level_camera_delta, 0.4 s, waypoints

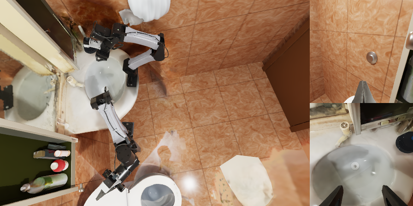R -339 828 622, -63 78 2, 4 1 100, 60. L -211 711 -114, -67 -10 -73, -74 -3 68, 0. Camera 1058, 0 94 35, 100 0 0

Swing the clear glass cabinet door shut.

R500500500500500500499 L499493500498502498500
